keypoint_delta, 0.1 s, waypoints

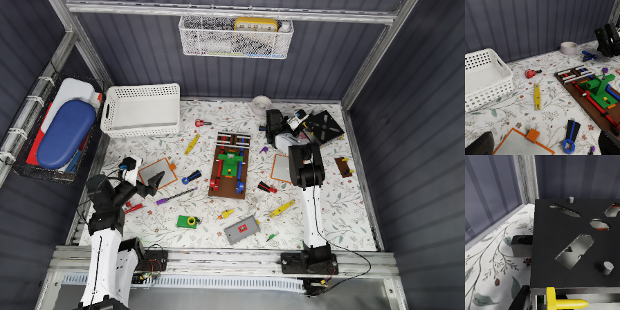R 336 932 675, 86 24 46, 46 6 -89, 22. L -269 780 377, 50 24 83, 85 0 -52, 92. Camera 981, 1 88 48, 100 -2 0

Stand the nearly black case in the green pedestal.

R506507507496504500494504509 L500499500500502500500503499
